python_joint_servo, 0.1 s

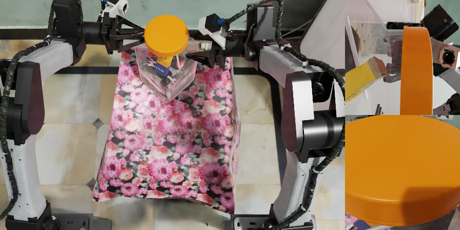R joints 5 125 80 -3 -67 -46, 464 -79 200, 17 94 -28, 98 -17 2, 58. L joints -7 135 89 21 85 -66, 479 56 226, -3 -100 -4, 2 -4 100, 38. Camera 32 -37 919, 32 1 -95, 0 -100 -1
right.servo_j([0.094, 2.177, 1.402, -0.051, -1.173, -0.807])
right.gripper.move(0.058)
left.servo_j([-0.116, 2.361, 1.553, 0.372, 1.481, -1.156])
left.gripper.move(0.038)

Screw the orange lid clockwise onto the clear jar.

right.servo_j([0.089, 2.153, 1.415, -0.141, -1.149, -0.820])
left.servo_j([-0.099, 2.343, 1.566, 0.253, 1.505, -1.076])
left.gripper.move(0.040)
